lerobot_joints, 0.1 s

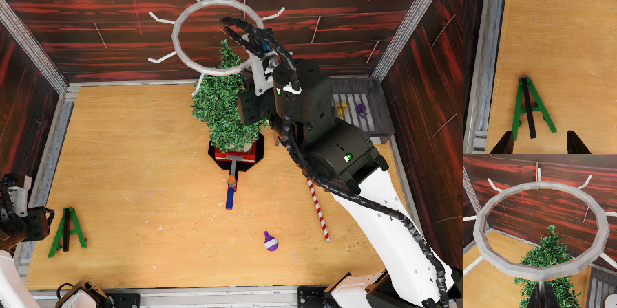R joints 41 87 113 -43 11 3, 362 -73 487, 86 41 -30, 43 -90 1, 4. L joints 47 55 54 -62 23 36, 199 413 207, 57 5 -82, 7 -100 0, 42. Camera -20 -46 924, 46 0 -89, -2 -100 -2
{"right_j1.pos": 41.3, "right_j2.pos": 86.9, "right_j3.pos": 112.6, "right_j4.pos": -43.2, "right_j5.pos": 10.9, "right_j6.pos": 2.8, "right_grip.pos": 5, "left_j1.pos": 46.7, "left_j2.pos": 54.6, "left_j3.pos": 54.2, "left_j4.pos": -62.3, "left_j5.pos": 22.9, "left_j6.pos": 35.8, "left_grip.pos": 46}

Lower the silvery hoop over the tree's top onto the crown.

{"right_j1.pos": 36.0, "right_j2.pos": 88.1, "right_j3.pos": 115.3, "right_j4.pos": -40.2, "right_j5.pos": 2.2, "right_j6.pos": 0.7, "right_grip.pos": 0, "left_j1.pos": 46.7, "left_j2.pos": 54.6, "left_j3.pos": 54.2, "left_j4.pos": -62.3, "left_j5.pos": 22.9, "left_j6.pos": 35.8, "left_grip.pos": 45}
